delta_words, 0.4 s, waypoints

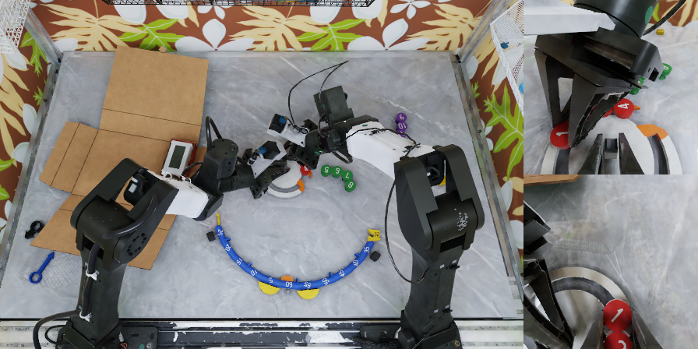R 63 826 436, -61 77 20, 30 -1 95, 25. L 54 817 387, 87 34 35, 37 0 -93, 11. Camera 854, 0 91 41, 100 0 0

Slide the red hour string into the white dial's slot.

R left 5 down 1 near 3 ccw 2 tipleft 1 close 25 L left 1 away 1 tipaway 0 close 11
